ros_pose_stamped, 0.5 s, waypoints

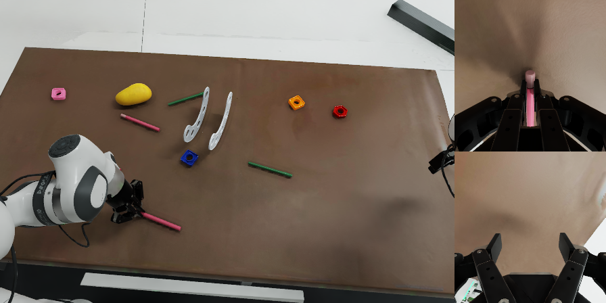R 436 -565 158, 0 0 -100, 42 -91 0, 76. L 303 258 15, -8 -25 -97, 95 -31 0, 11. Camera 14 -5 929, 48 2 -87, 6 -100 1
right_pose: {position: {x: 0.4360, y: -0.5647, z: 0.1581}, orientation: {x: -0.976, y: -0.217, z: -0.002, w: 0.000}}
right_gripper: {position: 0.0764}
left_pose: {position: {x: 0.3026, y: 0.2583, z: 0.0149}, orientation: {x: 0.801, y: 0.584, z: -0.106, w: 0.078}}
left_gripper: {position: 0.0110}

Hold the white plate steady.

right_pose: {position: {x: 0.4439, y: -0.4178, z: 0.1557}, orientation: {x: -0.986, y: -0.154, z: -0.060, w: -0.028}}
right_gripper: {position: 0.0349}
left_pose: {position: {x: 0.4023, y: 0.3020, z: 0.1184}, orientation: {x: 0.788, y: 0.602, z: -0.105, w: 0.083}}
left_gripper: {position: 0.0002}
